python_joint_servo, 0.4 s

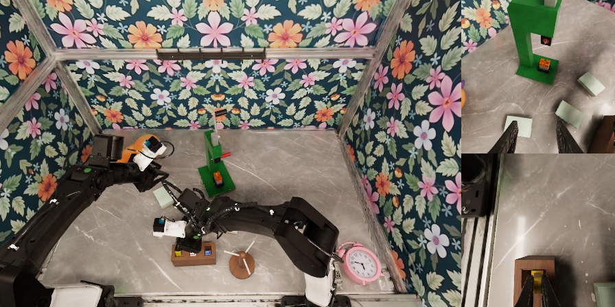R joints 60 107 71 -27 -25 -23, 161 106 91, -16 58 -80, 98 3 -17, 7. L joints -12 76 66 -37 29 27, 336 154 243, 49 -58 -64, -77 -64 -1, 40. Camera -125 -60 885, 64 0 -77, -1 -100 -1
right.servo_j([1.040, 1.871, 1.247, -0.465, -0.444, -0.400])
right.gripper.move(0.007)
left.servo_j([-0.202, 1.331, 1.147, -0.641, 0.510, 0.476])
left.gripper.move(0.040)

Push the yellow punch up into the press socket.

right.servo_j([1.126, 1.725, 1.227, -0.478, -0.271, -0.405])
right.gripper.move(0.000)
